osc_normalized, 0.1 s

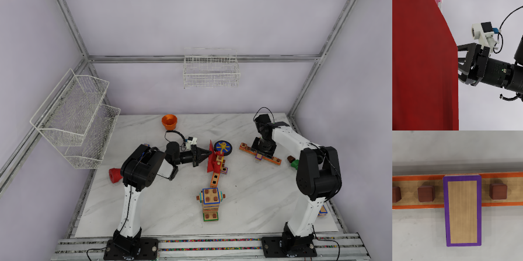R 395 -272 80, 19 -11 -98, -50 -86 0, 55. L 380 -15 111, 21 -98 -4, 7 -2 100, 3. Camera -127 62 878, 65 -1 -76, -2 -100 0

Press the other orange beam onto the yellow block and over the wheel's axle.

[0.000, -0.001, 0.003, 0.000, 0.003, 0.003, -0.19, -0.002, -0.001, 0.003, 0.000, 0.000, 0.000, 1.00]
